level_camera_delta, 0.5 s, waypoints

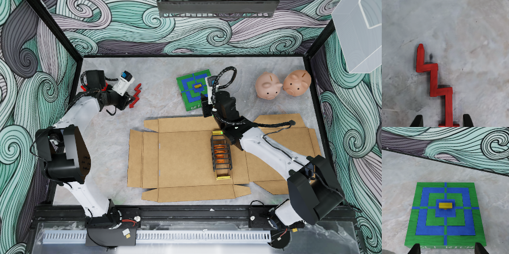R 65 721 403, -27 48 84, 95 0 31, 47. L -272 829 449, 33 80 50, 82 1 -57, 33. Camera 893, 0 94 35, 100 0 0

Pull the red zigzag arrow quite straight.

R500500500500500500501 L504511502500501497501
